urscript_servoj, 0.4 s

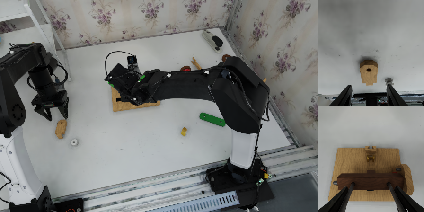R joints 49 107 74 -25 33 41, 360 -25 103, 70 -3 -71, -4 -100 0, 72. L joints -4 127 101 -86 0 1, 329 278 53, -38 2 -92, -10 -99 2, 54. Camera -115 -8 712, 52 -12 -84, -21 -98 0
servoj([0.8614, 1.8702, 1.2875, -0.4378, 0.5719, 0.7220]) # right
rq_move(59) # right
servoj([-0.0759, 2.2187, 1.7593, -1.5085, 0.0060, 0.0241]) # left
rq_move(109) # left

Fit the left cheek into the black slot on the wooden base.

rq_move(172) # right
servoj([-0.0765, 2.2288, 1.7614, -1.5367, -0.0001, 0.0208]) # left
rq_move(108) # left
